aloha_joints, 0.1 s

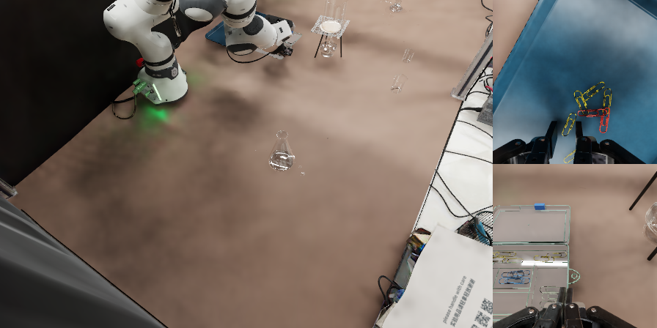R joints -12 49 47 -151 -12 205 -61, 287 -105 23, -1 65 -76, 100 1 0, 3. L joints -86 30 -6 -124 8 154 145, -18 -32 16, 0 0 -100, 89 46 0, 24. Camera 845 -1142 900, -36 44 -82, 83 55 -7
[-1.499, 0.524, -0.106, -2.165, 0.137, 2.679, 2.528, 0.27, -0.213, 0.856, 0.828, -2.643, -0.211, 3.579, -1.072, 0.03]

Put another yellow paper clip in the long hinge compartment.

[-1.499, 0.525, -0.107, -2.165, 0.139, 2.681, 2.528, 0.08, -0.213, 0.856, 0.828, -2.643, -0.211, 3.579, -1.072, 0.00]
